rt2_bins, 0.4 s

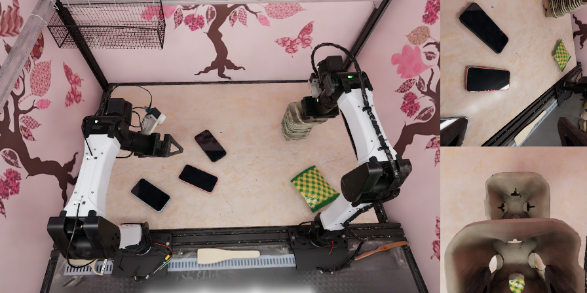R 368 -292 240, 31 -2 -95, 1 -100 3, 54. L 247 192 237, 16 -64 -75, -31 -75 58, 92. Camera -126 47 917, 49 -2 -87, -4 -100 0

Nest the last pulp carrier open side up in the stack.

0 128 126 128 128 128 128 80 128 128 128 128 128 128 0
